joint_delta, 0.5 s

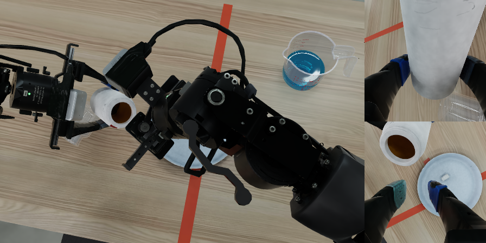R joints 36 14 -65 97 34 -5 -70, 258 70 161, 27 41 -87, 87 -49 4, 24. L joints -36 -40 64 39 26 -22 -62, 301 155 92, 21 -82 -53, -88 8 -47, 50. Camera 57 -6 656, 38 6 -92, 15 -99 0

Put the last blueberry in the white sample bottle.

R549526473342542698552501 L500500500500500500500474
